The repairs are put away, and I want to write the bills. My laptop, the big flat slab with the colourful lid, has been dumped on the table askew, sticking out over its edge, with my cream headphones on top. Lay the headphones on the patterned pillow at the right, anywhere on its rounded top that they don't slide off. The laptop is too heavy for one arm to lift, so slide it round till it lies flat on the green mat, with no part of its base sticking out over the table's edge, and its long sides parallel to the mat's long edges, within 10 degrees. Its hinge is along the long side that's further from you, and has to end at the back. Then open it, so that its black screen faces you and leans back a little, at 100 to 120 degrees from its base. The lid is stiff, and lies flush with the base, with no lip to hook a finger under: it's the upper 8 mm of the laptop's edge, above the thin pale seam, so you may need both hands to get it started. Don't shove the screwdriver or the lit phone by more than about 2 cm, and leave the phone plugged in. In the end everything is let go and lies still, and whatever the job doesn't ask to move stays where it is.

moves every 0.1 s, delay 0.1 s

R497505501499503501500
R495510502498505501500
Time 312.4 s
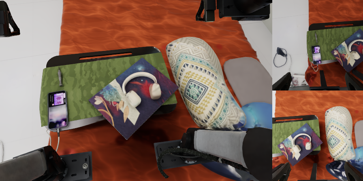C563 R549566337493587549599500514093 L423568317494588546599501511093

R488524505496512503494
R483534507494517504494
R481541509493523505492
R482541512494528505495
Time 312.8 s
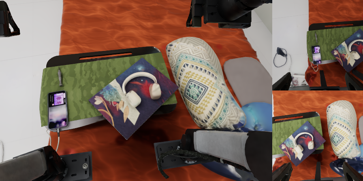C563 R543577337495590543600504505086 L423568317494588546599501511093

R482542514494531505493
R482545515494532505495
R482546515494532505493
R482545515494532505495
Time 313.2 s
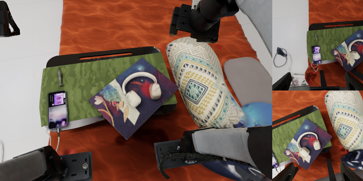C563 R535591340500594535598507479077 L423568317494588546599501511093

R482544515494532505493
R481545514494532504495
R481547512493531504493
R480547511493531504495
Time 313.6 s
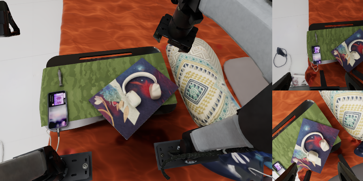C563 R528606345504596526588509453068 L423568317494588546599501511093

R481547510493531504493
R480548509492531504495
R480548508492530504493
R479548507491530504495
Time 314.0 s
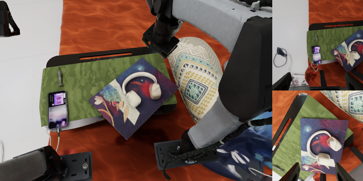C563 R521621349506598517572508431060 L423568317494588546599501511093

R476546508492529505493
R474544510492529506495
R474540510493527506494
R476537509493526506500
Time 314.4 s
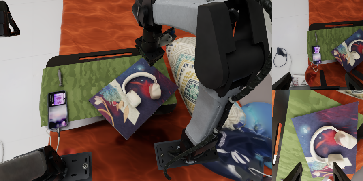C563 R514637352505600507551504414052 L423568317494588546599501511093

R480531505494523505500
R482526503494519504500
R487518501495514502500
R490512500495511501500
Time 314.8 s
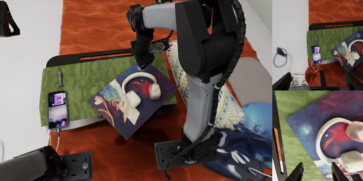C563 R508646354501600503534502406050 L423568317494588546599501511093

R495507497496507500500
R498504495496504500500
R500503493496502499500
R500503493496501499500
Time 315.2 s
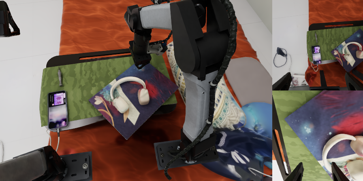C563 R507647355499600502529503404050 L423568317494588546599501511093

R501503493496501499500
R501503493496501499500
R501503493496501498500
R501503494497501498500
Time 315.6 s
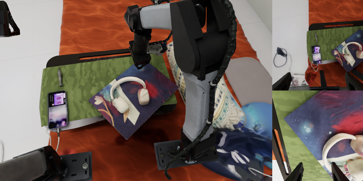C563 R507647355499600501528502404050 L423568317494588546599501511093

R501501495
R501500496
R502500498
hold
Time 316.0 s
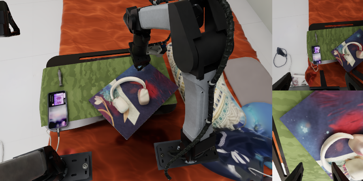C563 R507648354500600499528499404050 L423568317494588546599501511093

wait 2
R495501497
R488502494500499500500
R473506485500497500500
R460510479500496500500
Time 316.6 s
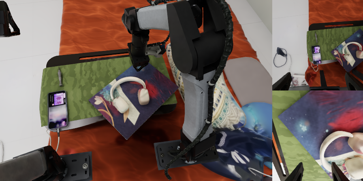C563 R503648352500600499529499404050 L423568317494588546599501511093

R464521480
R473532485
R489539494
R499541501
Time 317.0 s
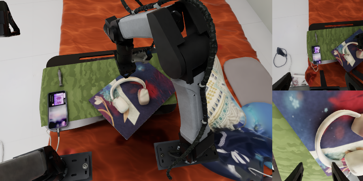C563 R492655345501600498534497406050 L423568317494588546599501511093

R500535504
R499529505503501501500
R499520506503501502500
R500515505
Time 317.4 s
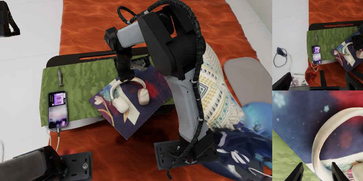C563 R492664345501600498533497406050 L423568317494588546599501511093

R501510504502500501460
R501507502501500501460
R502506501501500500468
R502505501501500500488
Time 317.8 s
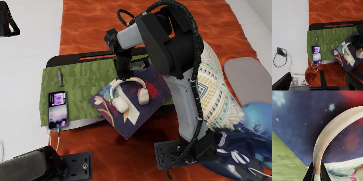C563 R492665346500600499533499406008 L423568317494588546599501511093

R502505500500500500492
R503505501500500500493
R502505500500500500493
R502505500
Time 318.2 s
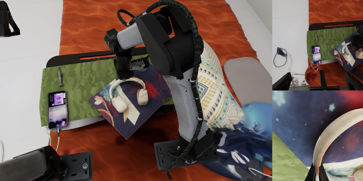C563 R492665346500600499533499406008 L423568317494588546599501511093

R502505500
R502505500
R502505500
R502505501
R502505500
R502505500
R502505500
R504497501
R505488501
R516474504
R526459507
R546459512501501500493
R557461516
R567472516501498499493
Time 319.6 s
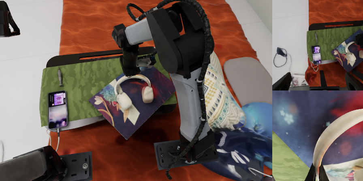C563 R503659350500600500529500404008 L423568317494588546599501511093

R570482516500496498493
R571486515501494497493
R570484517502493498493
R569483520503493498493
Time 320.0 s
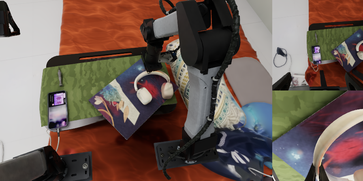C563 R526660354501600498527497404008 L423568317494588546599501511093

R569481524504493499493
R569482525505493498493
R569483528505493498493
R569487526503493497493
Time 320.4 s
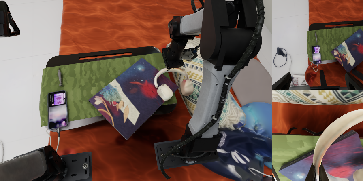C563 R550658360501600501526501404008 L423568317494588546599501511093

R569491524501493497493
R569494519500493497493
R568495516499493497493
R565501514499493497493
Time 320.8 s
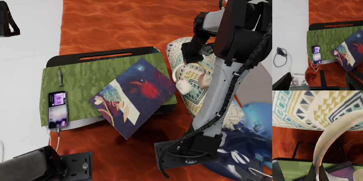C563 R572659368503600505527504404008 L423568317494588546599501511093

R561508515499494498493
R555522513498494498493
R550533512498494499493
R541537509498495499493
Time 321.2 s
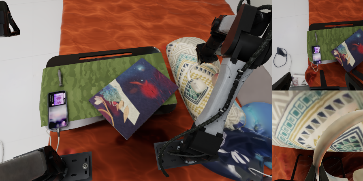C563 R591669373504600504528503404008 L423568317494588546599501511093

R534535509499495499493
R522522509501496498493
R514510511503496498493
R507501511504497499493
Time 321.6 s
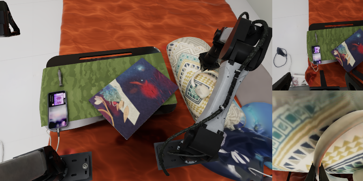C563 R599681372505600501530499405008 L423568317494588546599501511093

R503500510503498500493
R503499510503498500493
R503498510503498500493
R502498510503498500529
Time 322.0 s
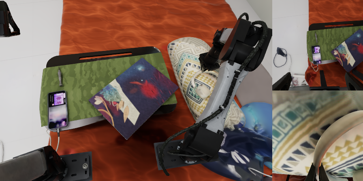C563 R599682372505600500531499405008 L423568317494588546599501511093

R502498510504498500529
R502498510503498500521
R502495509503498500500
R501495508
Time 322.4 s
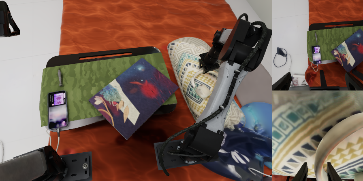C563 R600682373505600502532500405035 L423568317494588546599501511093

R500496504
R500497503
R500497502
R500498502
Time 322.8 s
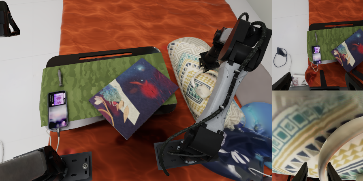C563 R600682375505600503533502406035 L423568317494588546599501511093

R500499500
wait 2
R501496498 L505505498499501501500
R501494496 L510510497499503502500
R502479495 L521523493497506504500
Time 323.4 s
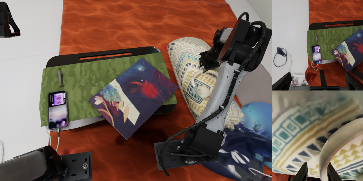C563 R600682375505600503533502406035 L424571317495590544599501510093

R502464493 L530529490498509506500
R495444490500496501500 L537535488498511507492
R490427490502492502500 L537536489498511508492
R481421487503486503500 L536538491498510508492
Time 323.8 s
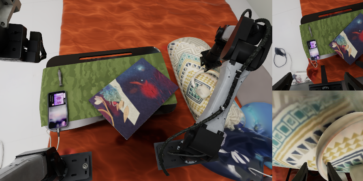C563 R599672372503600503536501407035 L437584311497593538600506493086

R472424484503481504500 L536539492498509509500
R463439477501478505500 L535540492499508509494
R457451473500476506500 L536539493499508508500
R456466473499474507500 L535539494500507508494
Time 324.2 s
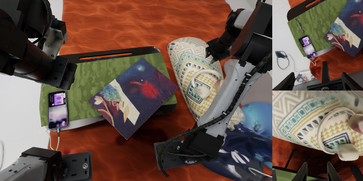C563 R592651368499600507551506414035 L451599306495595531596514474079

R459475475500472507500 L536539494499507507500
R463482476501472507500 L537541494499507507494
R463487475502472507500 L538543494498507507495
R461489476503471507494 L539544494498507507494
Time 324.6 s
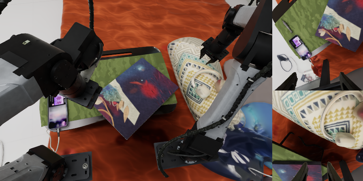C563 R581647360491600504571509430035 L464614301491596526589519458072

R460490477504470507494 L540544494498507507500
R460490479505470507494 L541544494498507506494
R461491480506471507500 L541544494498508506495
R461491480506471507500 L542544493498508506494
